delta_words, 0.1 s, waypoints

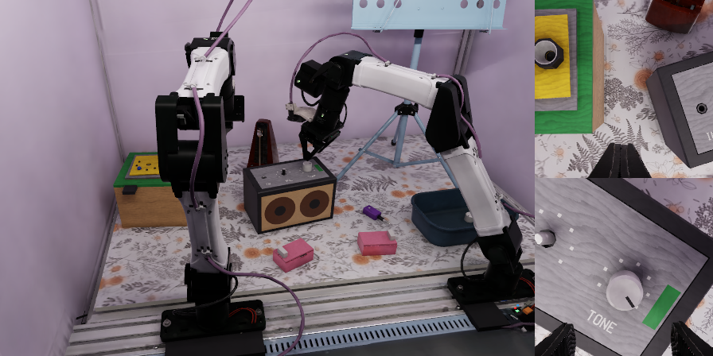R 120 500 951, -21 96 17, 62 0 79, 47. L -101 414 892, -3 86 50, 100 0 4, 0. Camera 688, 0 52 85, 100 -1 0

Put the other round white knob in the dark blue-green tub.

R left 5 down 23 away 5 cw 1 open 1 L right 0 cw 1
